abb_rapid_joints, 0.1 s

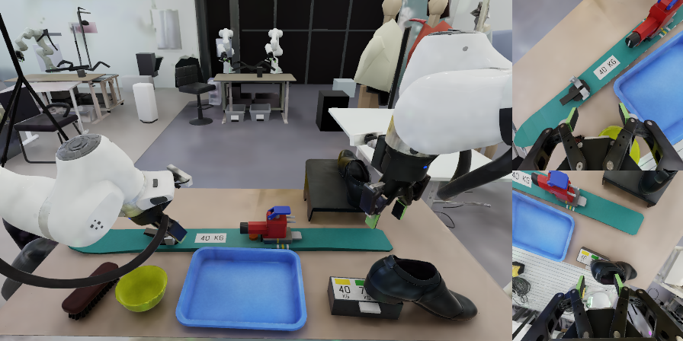R joints 17 -34 5 -143 3 116 0, 366 -255 233, 8 4 -100, 40 -92 0, 61. L joints -19 -16 -2 -158 -1 171 15, 464 227 111, 44 -17 -88, -53 -84 -10, 82. Camera -99 1 590, 88 1 -47, 1 -100 0
T_ROB_R: MoveAbsJ [16.7,-33.7,5.3,-143.5,3.2,115.7,0.3], vmax, fine, tool0;
T_ROB_R: g_MoveTo 60.9;
T_ROB_L: MoveAbsJ [-19.5,-15.9,-1.6,-157.9,-0.6,170.8,14.7], vmax, fine, tool0;
T_ROB_L: g_MoveTo 81.6;

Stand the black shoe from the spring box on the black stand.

T_ROB_R: MoveAbsJ [15.7,-35.4,5.7,-144.4,3.2,109.3,3.4], vmax, fine, tool0;
T_ROB_R: g_MoveTo 60.3;
